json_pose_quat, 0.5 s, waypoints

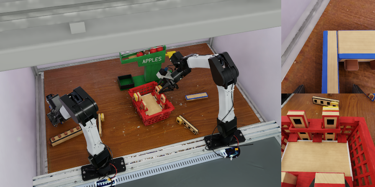R 321 -60 113, -14 84 -52, 99 16 0, 31. L 363 493 18, 62 30 -72, 43 -90 0, 57. Camera -598 311 1164, 65 -19 -74, -27 -96 1
{"right": {"position": [0.321, -0.060, 0.113], "rotation": [0.375, -0.564, -0.664, -0.317], "gripper": 0.031}, "left": {"position": [0.363, 0.493, 0.018], "rotation": [0.084, -0.905, -0.205, -0.362], "gripper": 0.057}}

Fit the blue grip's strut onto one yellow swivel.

{"right": {"rotation": [0.379, -0.560, -0.665, -0.317], "gripper": 0.000}, "left": {"position": [0.369, 0.495, 0.023], "rotation": [0.081, -0.904, -0.199, -0.370], "gripper": 0.052}}
